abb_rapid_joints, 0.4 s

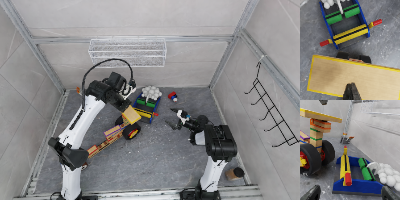R joints -4 114 40 82 -67 -7, 403 -181 150, 46 89 4, 86 -45 23, 79. L joints -30 120 139 -83 4 11, 402 60 261, 34 -28 -90, -66 -75 -1, 0. Camera -67 -30 912, 61 -4 -79, -5 -100 2
T_ROB_R: MoveAbsJ [-4.4,114.1,39.8,81.5,-67.4,-6.6], vmax, fine, tool0;
T_ROB_R: g_MoveTo 79.3;
T_ROB_L: MoveAbsJ [-30.2,119.9,139.1,-83.5,4.4,10.5], vmax, fine, tool0;
T_ROB_L: g_MoveTo 0.0;

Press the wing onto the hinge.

T_ROB_R: MoveAbsJ [-4.4,114.1,39.8,81.6,-67.3,-6.6], vmax, fine, tool0;
T_ROB_R: g_MoveTo 80.6;
T_ROB_L: MoveAbsJ [-30.2,120.2,139.8,-83.9,4.4,10.3], vmax, fine, tool0;
